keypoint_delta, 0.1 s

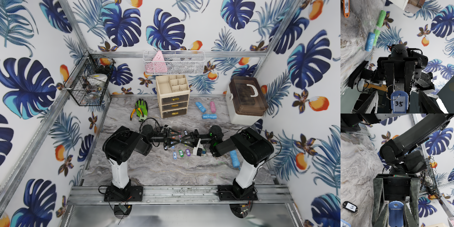R 70 722 373, -100 -1 -7, -2 -92 39, 21. L 53 733 396, 100 1 0, 1 -92 39, 57. Camera 892, 0 79 62, 100 0 0

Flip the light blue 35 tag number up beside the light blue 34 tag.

R500500500500494503500507497 L499501499501504500501496503
